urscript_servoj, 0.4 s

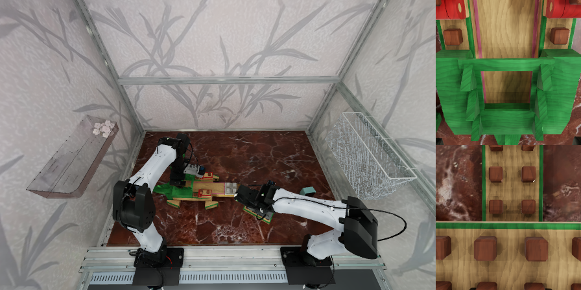R joints 59 85 57 -62 23 89, 181 -130 97, 33 -18 -92, -51 -86 -1, 45. L joints -14 98 85 -76 0 78, 302 226 143, 0 0 -100, -100 5 0, 87. Camera -116 56 886, 64 0 -77, -1 -100 -1
servoj([1.0286, 1.4784, 0.9967, -1.0773, 0.3944, 1.5616]) # right
rq_move(132) # right
servoj([-0.2506, 1.7185, 1.4864, -1.3342, 0.0025, 1.3670]) # left
rq_move(17) # left

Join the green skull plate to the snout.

servoj([1.0273, 1.4965, 0.9478, -1.0103, 0.3722, 1.5607]) # right
rq_move(255) # right
rq_move(15) # left
